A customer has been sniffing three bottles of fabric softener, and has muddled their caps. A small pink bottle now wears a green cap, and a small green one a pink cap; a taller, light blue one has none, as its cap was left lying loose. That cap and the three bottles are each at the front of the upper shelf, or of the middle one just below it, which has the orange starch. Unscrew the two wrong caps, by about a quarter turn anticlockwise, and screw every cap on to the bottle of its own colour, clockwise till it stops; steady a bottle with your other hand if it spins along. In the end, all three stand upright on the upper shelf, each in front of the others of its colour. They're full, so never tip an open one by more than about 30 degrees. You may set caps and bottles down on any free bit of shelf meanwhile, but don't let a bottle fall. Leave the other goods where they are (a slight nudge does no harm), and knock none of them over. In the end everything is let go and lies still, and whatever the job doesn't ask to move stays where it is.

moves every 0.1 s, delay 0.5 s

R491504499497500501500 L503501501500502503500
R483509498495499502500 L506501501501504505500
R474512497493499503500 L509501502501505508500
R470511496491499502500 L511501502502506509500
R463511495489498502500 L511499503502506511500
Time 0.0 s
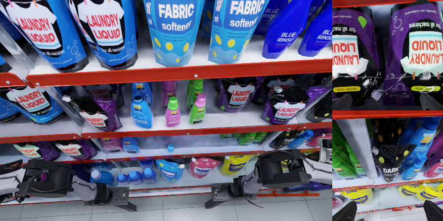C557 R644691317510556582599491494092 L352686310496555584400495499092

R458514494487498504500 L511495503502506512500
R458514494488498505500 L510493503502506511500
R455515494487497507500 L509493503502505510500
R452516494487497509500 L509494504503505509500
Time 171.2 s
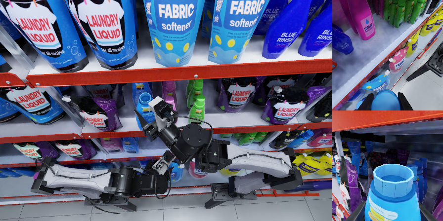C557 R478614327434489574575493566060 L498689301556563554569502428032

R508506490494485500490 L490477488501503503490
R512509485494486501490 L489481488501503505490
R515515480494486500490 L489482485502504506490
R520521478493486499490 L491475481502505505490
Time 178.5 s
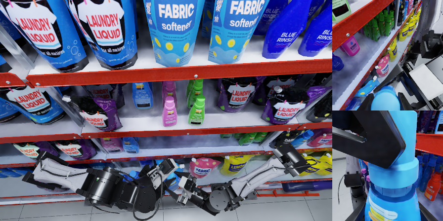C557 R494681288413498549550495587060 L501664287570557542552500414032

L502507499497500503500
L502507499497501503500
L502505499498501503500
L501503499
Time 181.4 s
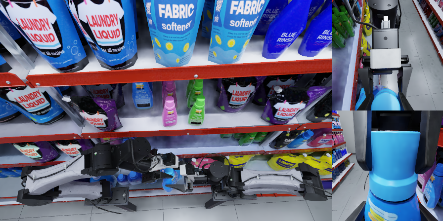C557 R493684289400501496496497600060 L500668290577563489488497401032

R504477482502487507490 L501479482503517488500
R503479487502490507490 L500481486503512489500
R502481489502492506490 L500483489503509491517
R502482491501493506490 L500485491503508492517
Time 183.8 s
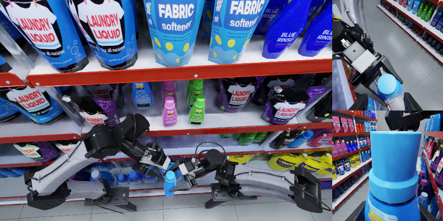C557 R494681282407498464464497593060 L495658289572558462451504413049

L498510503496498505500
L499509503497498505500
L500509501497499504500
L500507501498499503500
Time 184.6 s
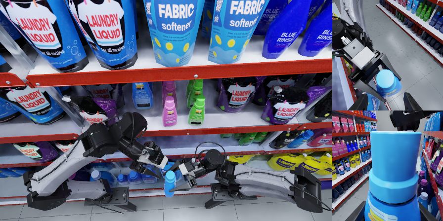C557 R494681282407498464464497593060 L494659289571559461451502413049

L500502500
hold
hold
hold
hold
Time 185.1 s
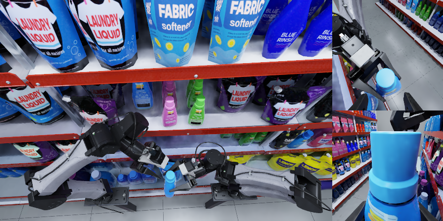C557 R494681282407498464464497593060 L494660289570560461451500413049

hold
L491500499502499499500
L481501498504499499500
L470503492507499498500
L462504485510501497500
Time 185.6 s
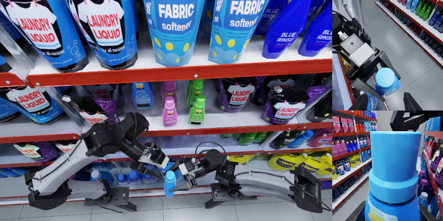C557 R494681282407498464464497593060 L493660289570560461452499412049

R497497502500503500490 L464512476512505497500
R494494505500505499490 L470520472513508498500
R493492507500507499490 L479522475512509500500
R489486511501511499490 L487524476513510499500
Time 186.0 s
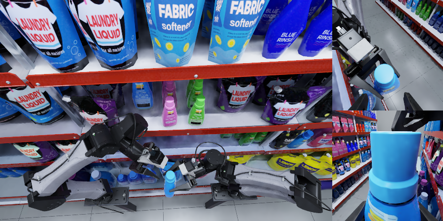C557 R494681282407498464464497593060 L490661289571560462453499412049

R486479514501514499490 L492524478514510497500
R487478514502514500490 L495520482513509495500
R485472519502518500490 L497517484512507493500
R483469524502523500490 L500516485511507492500
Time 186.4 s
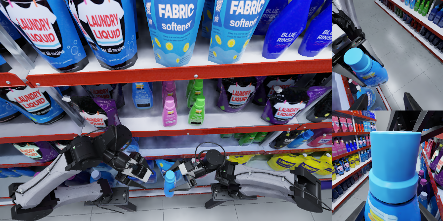C557 R494682283406499466466498594060 L479667279569562461448505415049

R481462528503527500490 L503510490509505493500
R481458531503530501490 L507500500507500493500
R484459534503532500490 L510492506505497492500
R486460535503533500490 L509492506504497493500
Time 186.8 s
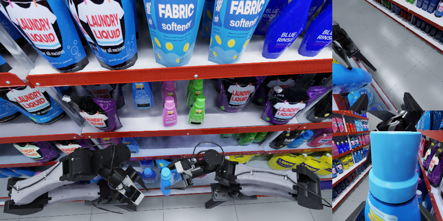C557 R490677285403501475475499597060 L474676270562566458436511424049

R489459536503533499490 L508493505504498494500
R491457536503534500490 L507493504504499494500
R494456536503534500490 L506494503503499495500
R497456534503534501490 L504495502502500497500
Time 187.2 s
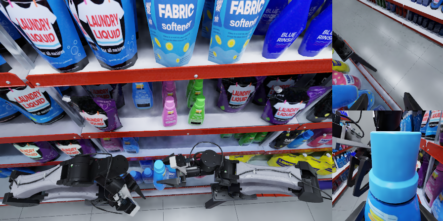C557 R483666291400501497497499600060 L473680267561567457432515428049

R500457533503534501490 L502497501
R502457532503534500490 L500498500
R503458531502534500490 L500498500
R505459531502534500490
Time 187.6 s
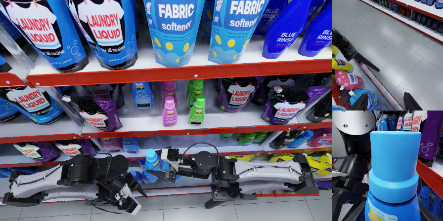C557 R478655298403502524524498597060 L475679268563566460434519427049

R507463530502534499490
R508466528502534498490
R509470527502533497490
R511472526502533496490 L499498500
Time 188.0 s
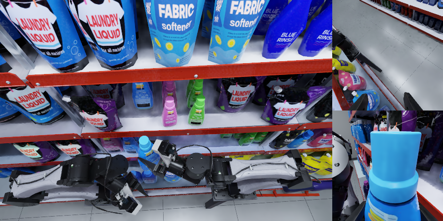C557 R474643305414501551551497586060 L475679268564566460434520427049

R512478528502531495490 L499498499
R512481529501530494490 L499498499
R508489536501523494490
R504495542501517493490
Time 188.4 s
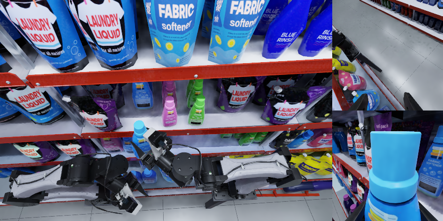C557 R472631313433499574574499567060 L475679268564566460434520427049

R501501546501511492490
R497503543501507492490
R493503535501502492490
R489503529501498493490
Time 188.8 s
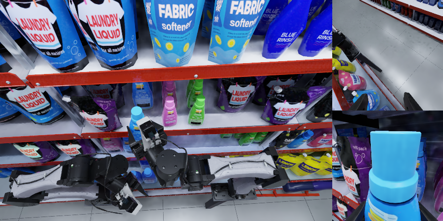C557 R472623320454498589589502546060 L475679268564566460434520427049

R488505524500497494490
R489507521500496494490
R491512513500496495490
R493515506500496495490
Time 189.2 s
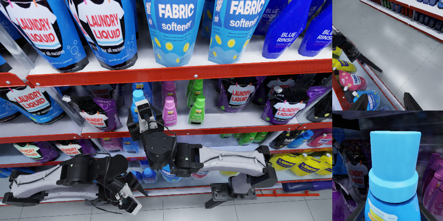C557 R473623336467498594594500533060 L475678268564565460434520427049

R495518502500497496490
R496515501500497496490
R499510501
R501504501
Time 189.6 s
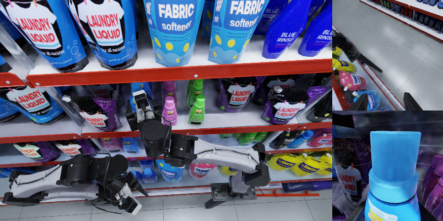C557 R471625343467499594594498533060 L475678268564565460434521427049

R502506501
R503506501
R505504501
R505503501
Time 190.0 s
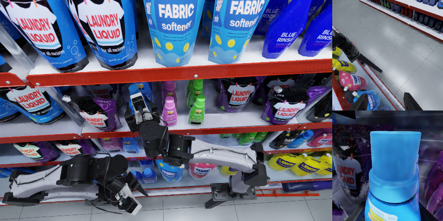C557 R469630343465501594593494535060 L475678268564565460434521427049

R506503501
R506503501
R506503501
R506503501500499497490
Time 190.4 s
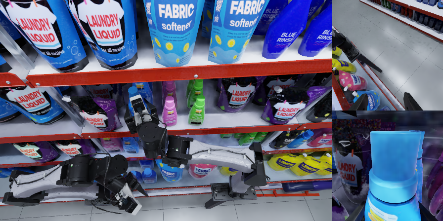C557 R468632343465500594593495535060 L475678268564565460434521427049

R505503501500499497490
R505503501500499497490
R504503501500500497490
R503503501500501497490
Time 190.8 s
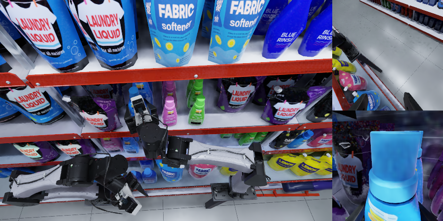C557 R468632343465499594594497535060 L475678268564565460434521427049

R502503501500501497490
R501503501
R501503501
R501503501
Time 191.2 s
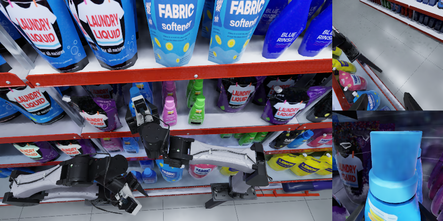C557 R469632343463499593593497537060 L475678268564565460434521427049

R501503500
R500503500
R500503500
R500503500
R500503500
R499502500
R499502500
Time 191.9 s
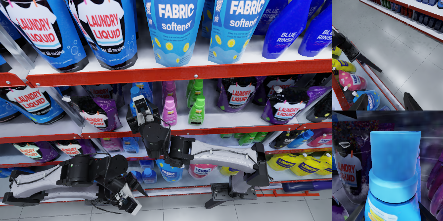C557 R469632343463499593593496537060 L475678268564566460434520427049

R499502500
R499502500500500499533
R499502500500500499533
R499502500500500499528
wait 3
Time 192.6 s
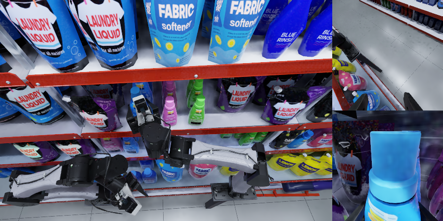C557 R469632343463500593593496537064 L475678268564566460434520427049

R502499492
R506498485
R509496477
R512493472
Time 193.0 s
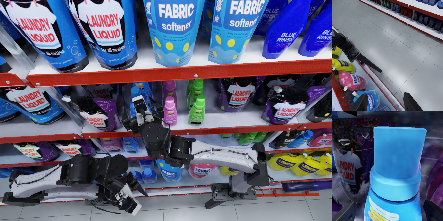C557 R469633343463500593593493537092 L475678268564566460434520427049

R513491469
R513494470
R512496474
R508499482
R507500486
R507501487
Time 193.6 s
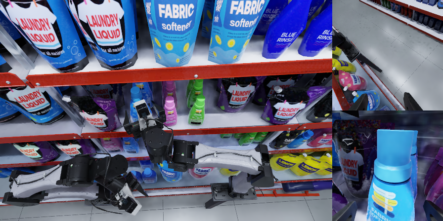C557 R472632337462500593593494537092 L475678268564566460434520427049

R506501485
R506500485
R506499486
R505499487
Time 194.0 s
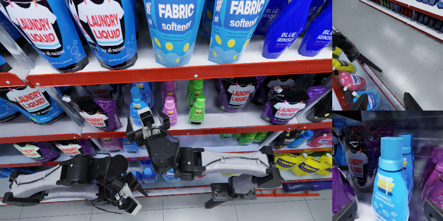C557 R475630331463499593593495537092 L475678268564566460434520427049

R505499487
R504499488
R503499491
R502498494
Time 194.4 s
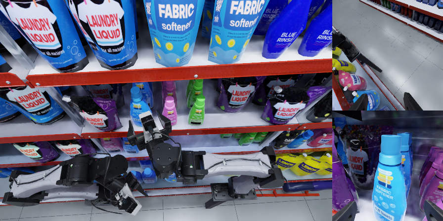C557 R476631327463500593593494537092 L475678268564566460434520427049

R502498495
R501498495
R501497496
R501497497
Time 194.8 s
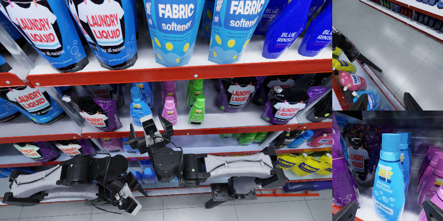C557 R477631325464500593593493536092 L475678268564566460434520427049

R501498499
hold
hold
hold
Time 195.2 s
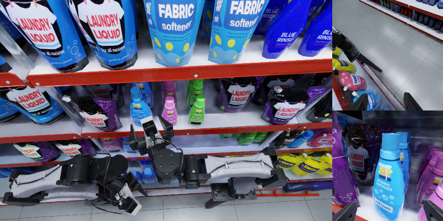C557 R478631324464500593593493536092 L475678268564566460434520427049

hold
hold
hold
hold
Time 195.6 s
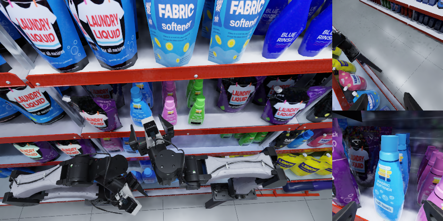C557 R478630324464499593593495536092 L475678268564566460434520427049

hold
hold
hold
hold
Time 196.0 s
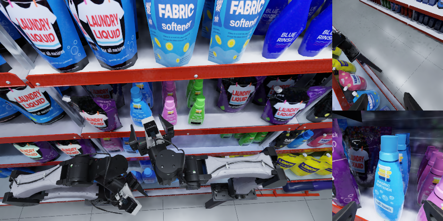C557 R478630324464499593593495536092 L475678268564566460434520428049

hold
hold
hold
hold
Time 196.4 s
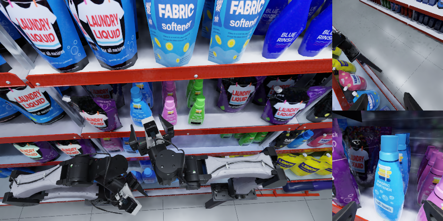C557 R478630324464499593593495536092 L475678268564566460434520428049

done
